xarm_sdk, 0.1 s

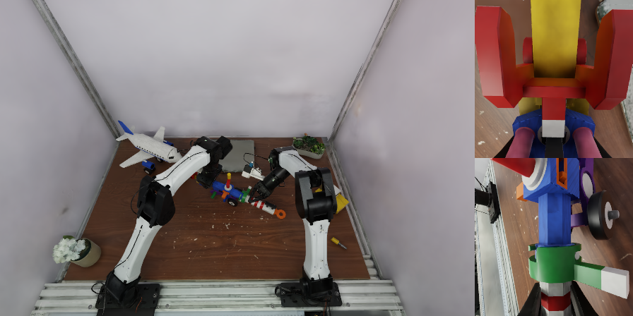R 326 -121 87, -34 68 -65, 68 -30 -67, 28. L 410 61 86, 13 15 -98, 89 -45 5, 52. Camera -120 -53 896, 63 -1 -78, -1 -100 1
right.set_servo_cartesian([325.6, -121.1, 87.1, -134.1, -21.2, 45.6])
right.set_gripper_position(249)
left.set_servo_cartesian([410.4, 60.6, 86.1, 177.1, -11.2, 64.0])
left.set_gripper_position(465)

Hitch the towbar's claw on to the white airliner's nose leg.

right.set_servo_cartesian([329.5, -118.8, 79.0, -133.5, -21.6, 45.5])
right.set_gripper_position(124)
left.set_servo_cartesian([413.4, 62.8, 80.0, 177.6, -11.4, 63.7])
left.set_gripper_position(372)
